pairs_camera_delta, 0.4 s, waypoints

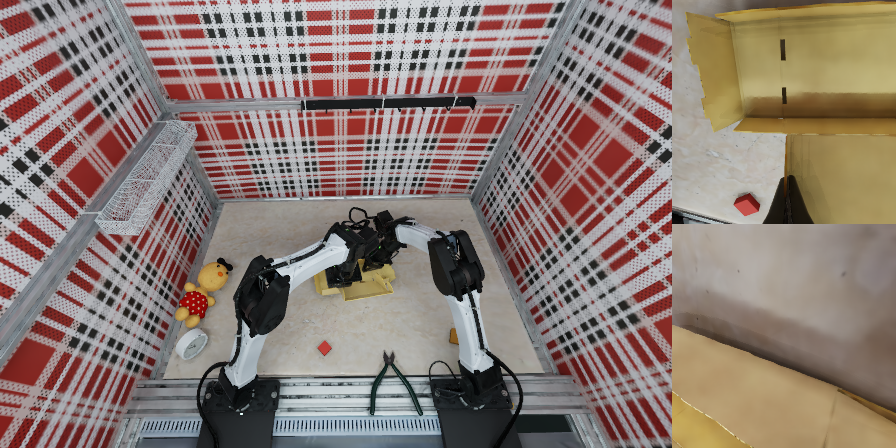R 106 162 992, -51 64 57, 82 16 55, 0. L 12 190 860, -10 59 80, 98 -8 18, 2. Camera 884, -2 -64 -77

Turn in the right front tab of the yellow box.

R: position x=+4 y=+10 z=+5 rotation rx=-0.7 ry=+2.3 rz=-2.5 | L: position x=+0 y=+2 z=-1 rotation rx=-0.7 ry=+0.2 rz=+0.0 grip=+22
